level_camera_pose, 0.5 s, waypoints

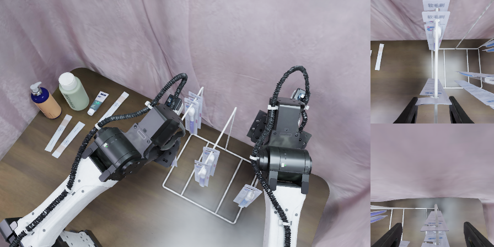R 224 739 333, 28 75 60, 88 5 -47, 77. L -47 754 312, 25 84 49, 88 1 -47, 41. Camera 1063, 0 91 43, 100 0 0
R556685333528575560588505453077 L488688328525584549588501453041

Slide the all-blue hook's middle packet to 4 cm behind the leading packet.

R555689332525579555589503455073 L492686334529581551588498452078
